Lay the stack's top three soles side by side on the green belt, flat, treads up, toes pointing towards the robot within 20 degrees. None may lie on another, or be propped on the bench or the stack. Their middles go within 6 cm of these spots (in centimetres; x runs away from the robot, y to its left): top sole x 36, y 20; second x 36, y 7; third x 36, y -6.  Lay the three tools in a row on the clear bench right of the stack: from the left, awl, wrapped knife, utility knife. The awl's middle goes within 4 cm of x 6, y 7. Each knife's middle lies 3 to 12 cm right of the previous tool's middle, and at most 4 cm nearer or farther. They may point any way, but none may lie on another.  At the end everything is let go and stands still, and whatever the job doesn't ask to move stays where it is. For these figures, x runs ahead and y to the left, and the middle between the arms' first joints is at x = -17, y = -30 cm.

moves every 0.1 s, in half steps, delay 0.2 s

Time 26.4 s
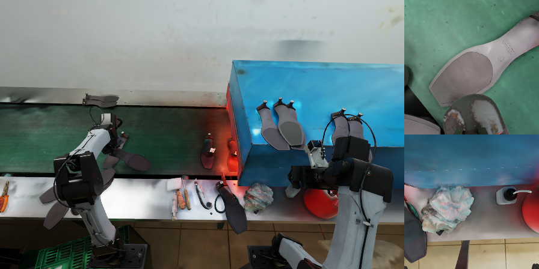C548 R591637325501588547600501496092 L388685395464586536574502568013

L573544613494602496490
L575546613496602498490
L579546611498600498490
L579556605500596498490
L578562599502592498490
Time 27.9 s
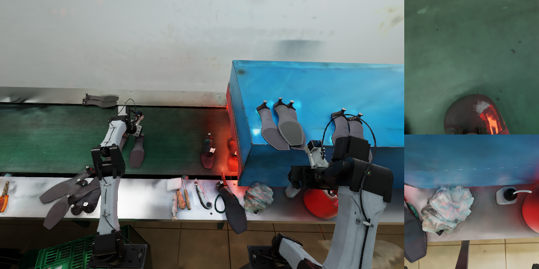C548 R591637325501588547600501496092 L408705437510586550596505473013

L518540499497510492490
L518542499497510492490
L516538497496508494490
L510532495494506496490
L506518494496504498490
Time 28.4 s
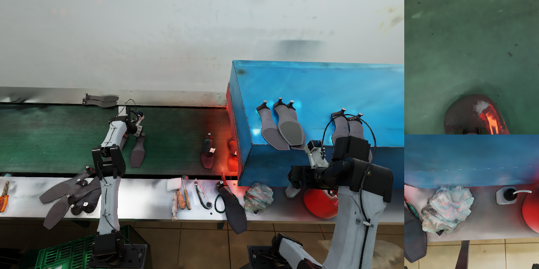C548 R591637325501588547600501496092 L409707438512586549595503470013

L504510496
L502502498
L500504498
hold
hold
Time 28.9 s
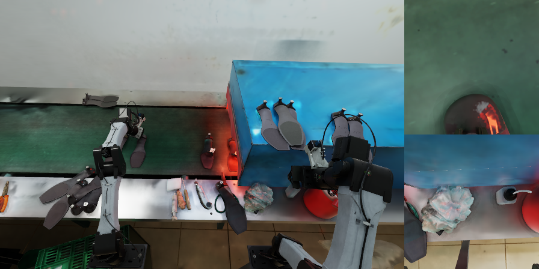C548 R591637325501588547600501496092 L410709437515586548595501468013

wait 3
L500502498498500500529
L500502498500500500529
L498498504502500500520
L498490506
L498490504
L498490502
L495464512510498501500
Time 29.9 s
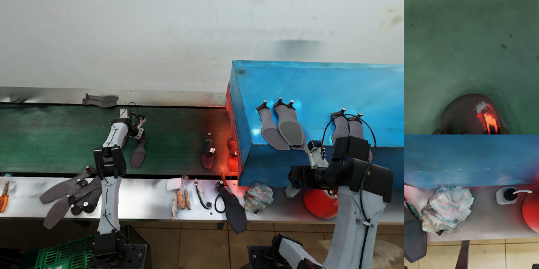C548 R591637325501588547600501496092 L410711437515587547595501468041

L495440520516498501500
L488410499512492499500
L483382477506484496500
L464362430491458487500
L447356394477432481500
L426380373469410480500
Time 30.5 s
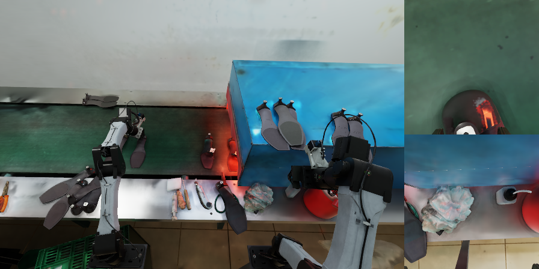C548 R591637325501588547600501496092 L411704433515588545596498471041

L406410368465394482500
L402438366465386488500
L404448368466382492500
L410450370470380498500
L410450374476378504500
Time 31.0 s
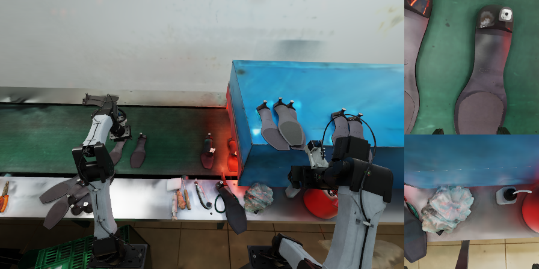C548 R591637325501588547600501496092 L399690406507597523594486530041

L410454374479376513500
L412462372479376519500
L414470370482376525500
L414476370484376529500
L414480368488376535500
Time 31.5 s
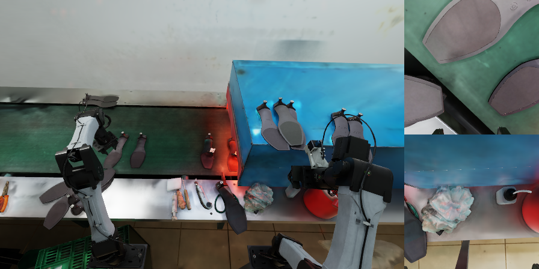C548 R591637325501588547600501496092 L387686384495600505557499582041

L414482368489376541500
L420486373493384546500
L425488381495390548500
L433488391497402548500
L436486404499412550500
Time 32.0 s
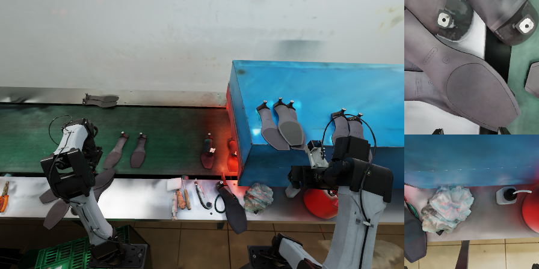C548 R591637325501588547600501496092 L374688360483597483489515598041

L445484418501426546500
L451482427501436544500
L458480439504450538500
L463480448502460532500
L472476460502472524500
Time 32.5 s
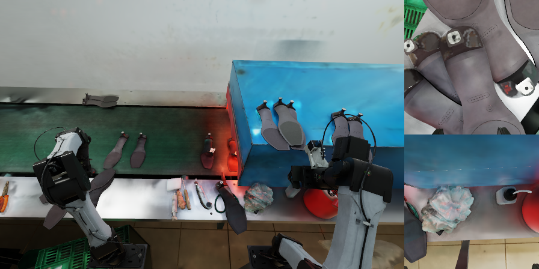C548 R591637325501588547600501496092 L366690345473591469442510581041

L478476471501482520500
L481476477501488516500
L483478479501492514500
L485478479501492514500
L485478479501494512500
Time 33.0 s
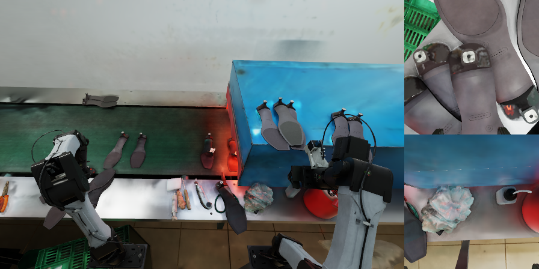C548 R591637325501588547600501496092 L364690343471590467434507575041

L487480483501494510500
L491488489499496508500
L496498494
hold
hold
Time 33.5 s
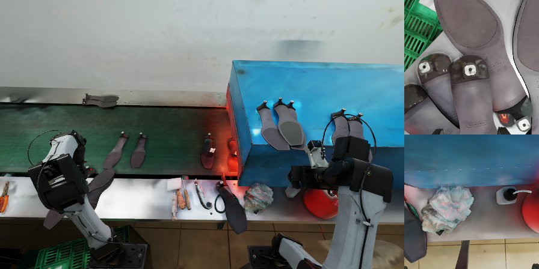C548 R591637325501588547600501496092 L362687340466588466432502573041

hold
hold
L489516489498504496500
L477532479498506494500
L468544464495508490500
L468548460493510488500
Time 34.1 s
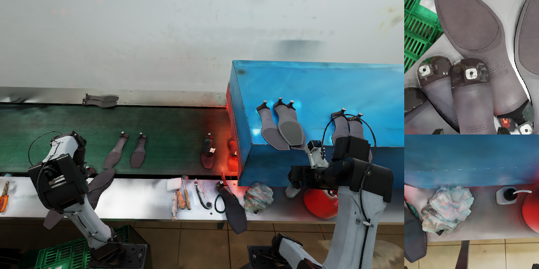C548 R591637325501588547600501496092 L360690339466588466431501572041

L474546468493512488500
L482546475495512490500
L491540483495510490500
L497538486495508490500
L498528494495506492500
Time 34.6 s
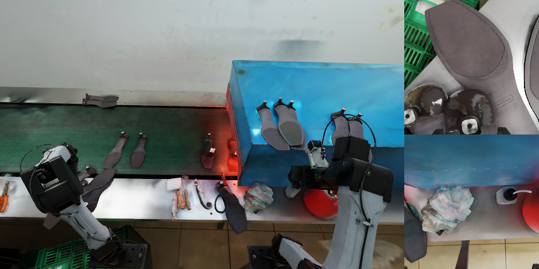C548 R591637325501588547600501496092 L354698332468588466432504574041

L502522496495506492500
L504520498495506492500
L504520498497504492500
L504520498497504492500
L504518498497504492500
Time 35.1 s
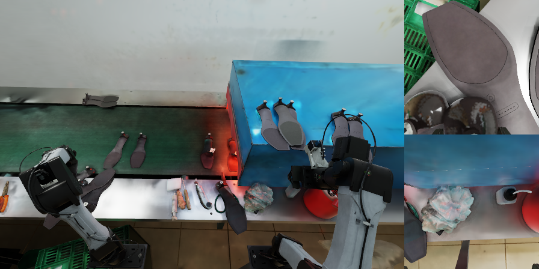C548 R591637325501588547600501496092 L353699332468588466433504574041

L504518498497504492500
L504516500496502494500
L504510500
L502504502
hold
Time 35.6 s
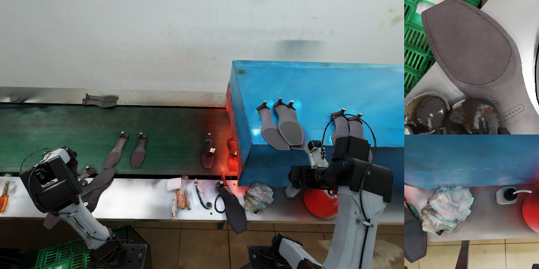C548 R591637325501588547600501496092 L354701331470589465435508575041

hold
hold
L500498502502500500466
L498498502502500502466
L500498502500500500485
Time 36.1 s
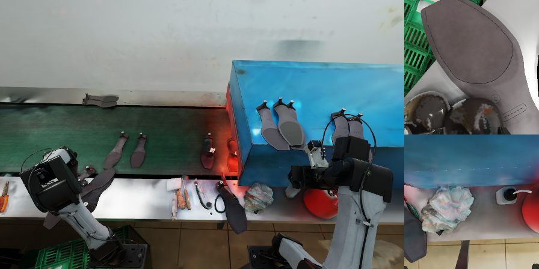C548 R591637325501588547600501496092 L354701331470589465435508575031

L500498500500500500494
L498498502502500502494
L498498502502500502494
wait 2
L495484508504500502490
L489468515508500506490
L490442523509504509490
L494418528509506511490
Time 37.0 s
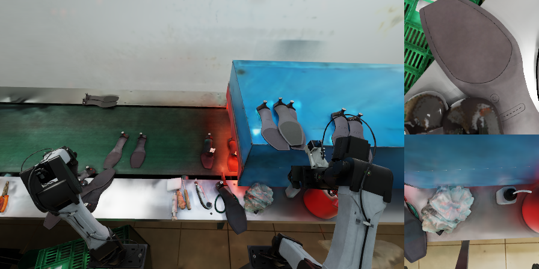C548 R591637325501588547600501496092 L354701332470589465435508575013

L505408522507508508490
L513406519507510508490
L509428517507508508490
L501450516507506508490
L497466512506504506490
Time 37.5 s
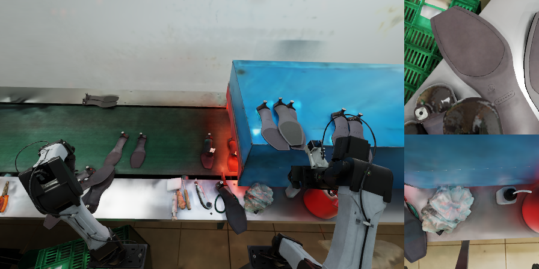C548 R591637325501588547600501496092 L355691333469589466437508577013

L497470510504504506490
L497470512506504506490
L497472512506504506490
L497476510506504506490
L498480506504502504490
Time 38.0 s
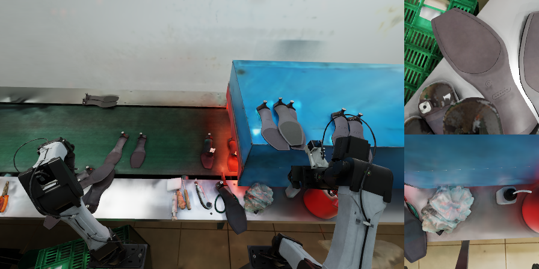C548 R591637325501588547600501496092 L355689334468589467437507578013

L498488502
L498496500
hold
hold
L519502517500514502490
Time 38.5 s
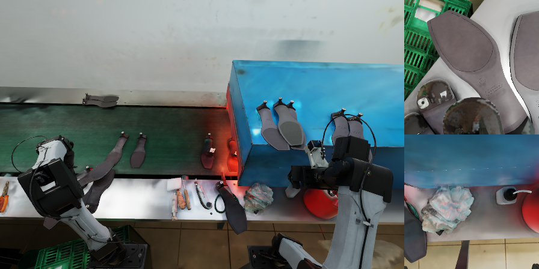C548 R591637325501588547600501496092 L355686335466589469438504578013

L538502538500526502490
L568504562498546500490
L586512572496556498490
L601518583494566498490
L607520587494572498490
L608518591494576498490
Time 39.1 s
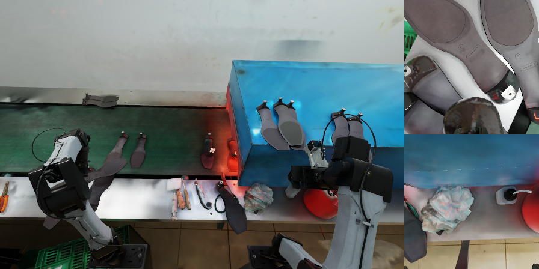C548 R591637325501588547600501496092 L368685350457589483465501594013

L609518589492578497490
L608520591492580497490
L610522595492580497490
L612526601490582497490
L611530607490582497490
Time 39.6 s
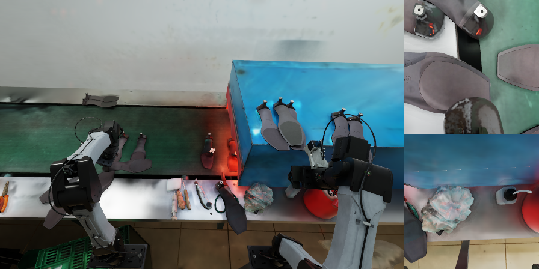C548 R591637325501588547600501496092 L391684371453588510518499598013

L609538607488584497490
L607540607488584497490
L605542609488586497490
L605544609488588499490
L601548609490588499490
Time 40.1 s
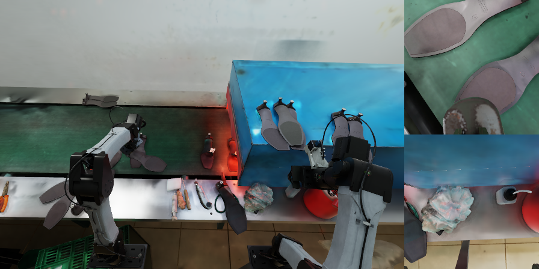C548 R591637325501588547600501496092 L411685392461587531562499578013

L597552610490590499490
L589556608492590499490
L583558608494590500490
L576564599494588500490
L570570595496584500490
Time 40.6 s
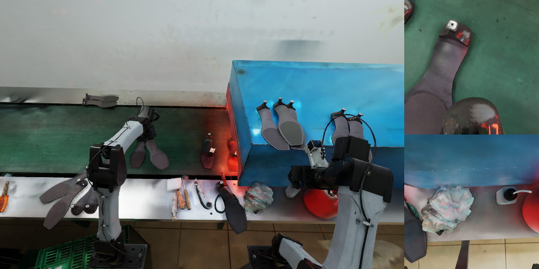C548 R591637325501588547600501496092 L430688418483586548595501531013

L559584578494574498490
L550596565492564497490
L537602542492546495490
L526602526492532495490
L515588511494518494490
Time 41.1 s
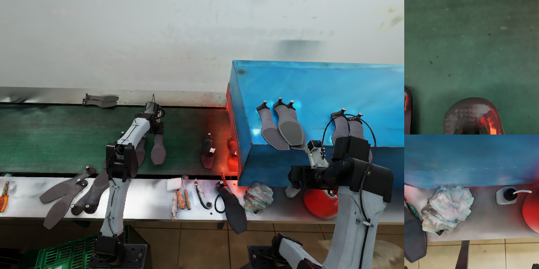C548 R591637325501588547600501496092 L441698435502586551599504489013

L509574511497512492490
L506560502495508492490
L503564492488506493490
L501564492488504493490
L501562492488502493490
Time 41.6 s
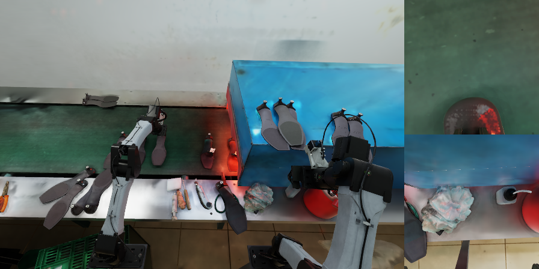C548 R591637325501588547600501496092 L442702438506585553598505482013

L501558492488502493490
L501556492490502493490
L498546494492502494490
L496526498496500496490
L496514498
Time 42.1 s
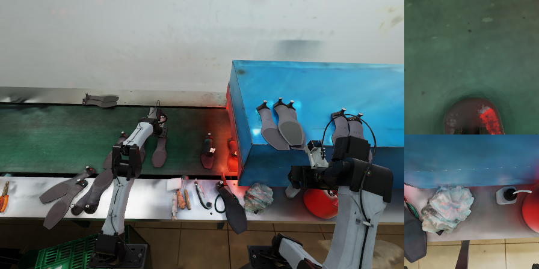C548 R591637325501588547600501496092 L443707437507586550598503481013

L496514496
L498512496
L498510496
L498506496
L498506496
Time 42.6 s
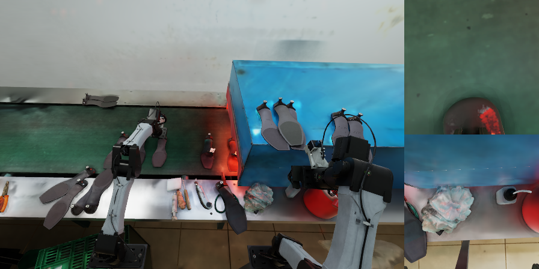C548 R591637325501588547600501496092 L443709437509586549598501481013

L498506496
L498504498
hold
hold
L498502498498500500539
L498502498498500500539
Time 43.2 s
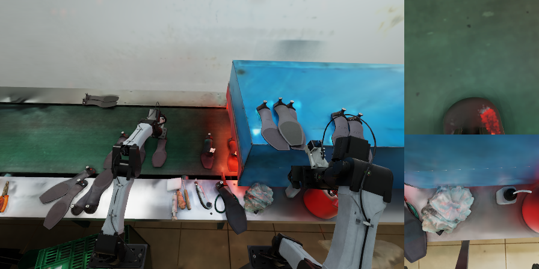C548 R591637325501588547600501496092 L443710437509587549598501481014

L500500500500500500524
L500496504
L500496504
L500494504
L501472510506500498500
L503448516512500499500
L508418501510498499500
L513388485508498499500
L534366444502492496500
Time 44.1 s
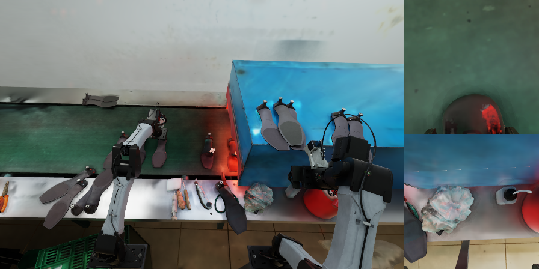C548 R591637325501588547600501496092 L442711436509588547598501481051

L554346411500488494500
L576356383496484494500
L593384368492482495500
L593416362490478495500
L585434363488474497500
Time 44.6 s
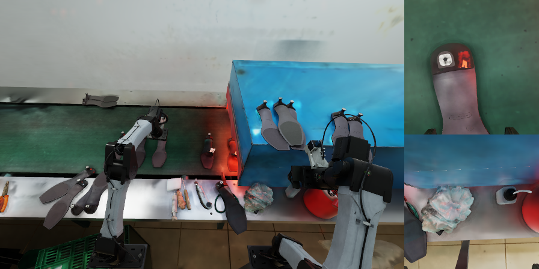C548 R591637325501588547600501496092 L449696419508592539599498486051

L579434365490470497500
L577428369492468497500
L577424369494468496500
L577426369496466496500
L575432366496466496500
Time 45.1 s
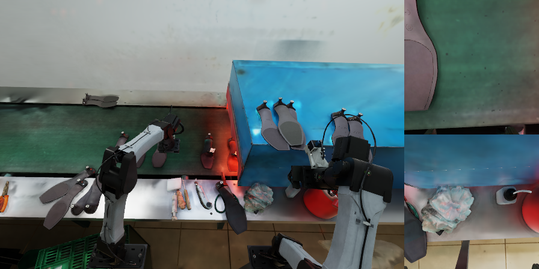C548 R591637325501588547600501496092 L468689386502597523600498499051

L575438366494466498500
L570442374496466498500
L566444384498468496500
L557446399500470496500
L550446409500472496500
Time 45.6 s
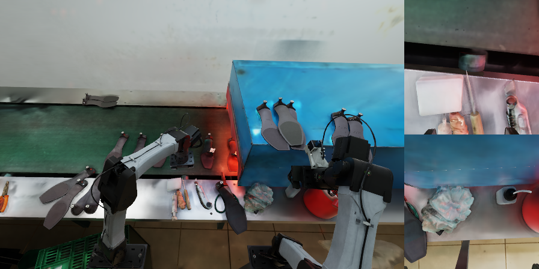C548 R591637325501588547600501496092 L484682358497599512599501514051

L545448429502474494500
L544446441505478490500
L537450456507482490500
L530456462505486490500
L522460475507490490500
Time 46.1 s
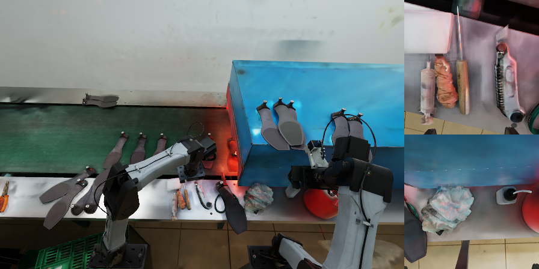C548 R591637325501588547600501496092 L491679343492600506597506526051

L515466485507494490500
L511466491507496490500
L510466493506500492500
L510466493506500492500
L510466493506500492500
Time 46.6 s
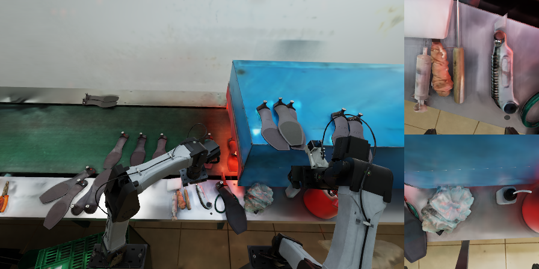C548 R591637325501588547600501496092 L493678341493600506595505530051

L506472494505500492500
L504476496504500494500
L502484498
L500494498
hold
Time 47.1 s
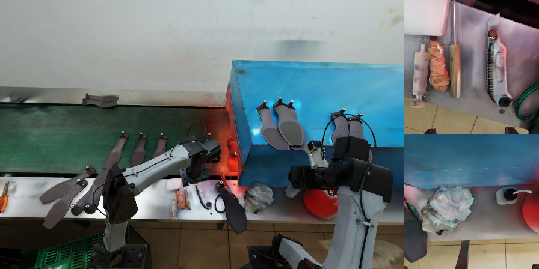C548 R591637325501588547600501496092 L494674340496600509595501530051

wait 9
L510526499496496500500
L522548495494492498500
L536578498488486497500
L546604499484480497500
L546626501482480501500
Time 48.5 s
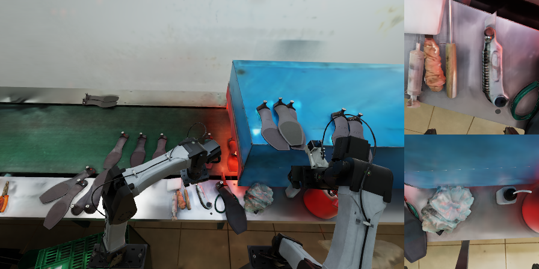C548 R591637325501588547600501496092 L497677340499600509595498532051

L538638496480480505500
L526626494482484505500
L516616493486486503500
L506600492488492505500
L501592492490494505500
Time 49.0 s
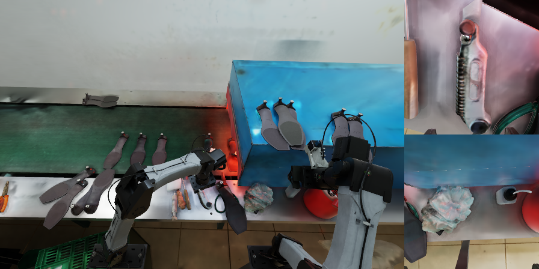C548 R591637325501588547600501496092 L504695341501600503591498541051

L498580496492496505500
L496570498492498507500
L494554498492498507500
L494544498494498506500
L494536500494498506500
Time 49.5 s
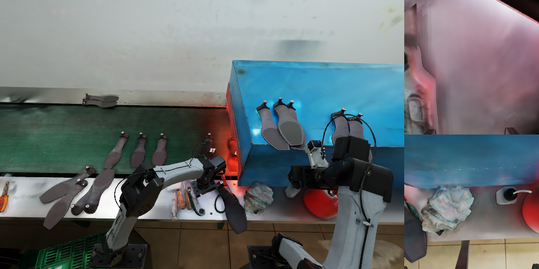C548 R591637325501588547600501496092 L505706341501600501590498544051

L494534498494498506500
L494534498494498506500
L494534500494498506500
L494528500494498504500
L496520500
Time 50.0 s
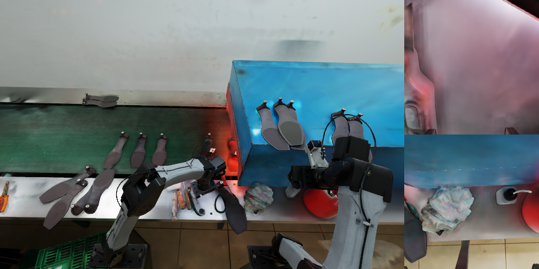C548 R591637325501588547600501496092 L505708341500600500590499544051

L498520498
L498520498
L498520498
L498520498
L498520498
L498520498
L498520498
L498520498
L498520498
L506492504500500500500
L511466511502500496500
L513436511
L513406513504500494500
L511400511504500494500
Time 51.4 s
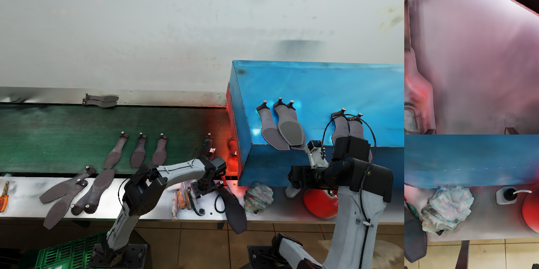C548 R591637325501588547600501496092 L505706340499600498590502544051

L507404508504500494500
L504418506504500494500
L504428506506500494500
L506444506506500492500
L507454508506500492500
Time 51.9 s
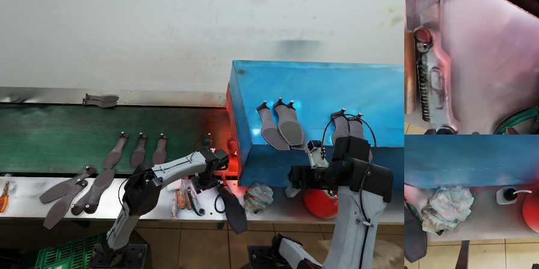C548 R591637325501588547600501496092 L505695340496600496590505544051

L505460508506500492500
L505462508506500492500
L506464506506500492500
L506464506506500492500
L506466506506500492500
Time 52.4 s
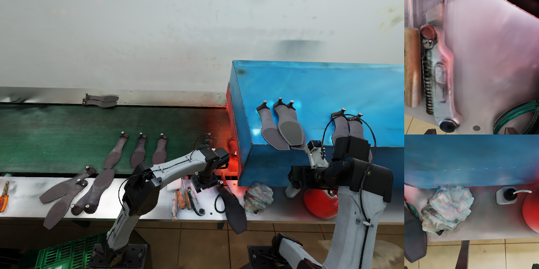C548 R591637325501588547600501496092 L505693340496600496590506544051

L504470504506500492500
L502476504504500494500
L500486502
hold
L498504500
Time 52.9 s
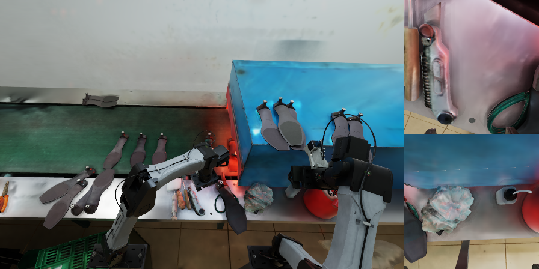C548 R591637325501588547600501496092 L506689341500600499590501544051

L498504500
L498504500
L498504500
L498504500
L498504500
L498504500
L498504500
L498504500
L487518481500504502500
L474532460500508502500
L467540446500512502500
L470532442500514500500
L481524449500516500500
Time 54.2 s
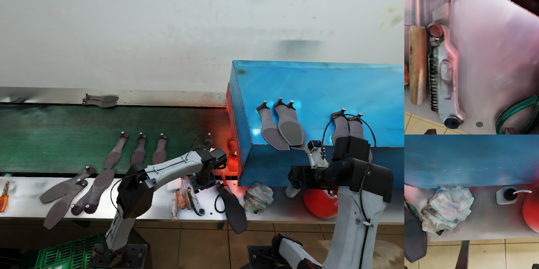C548 R591637325501588547600501496092 L501693337498600498590502544051

L487520455500516500500
L494512472500512500500
L499506480500508500500
L503502488502506498500
L505502488502506498500
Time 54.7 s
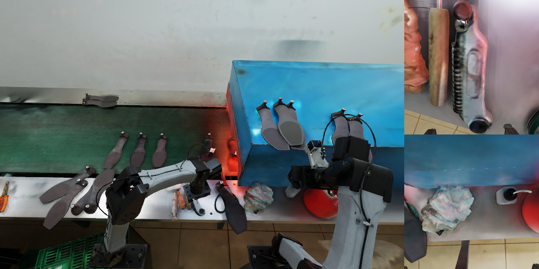C548 R591637325501588547600501496092 L498697331498600498592503539051

L503502488500506500500
L505502488500506500500
L503502492
L502500496
hold
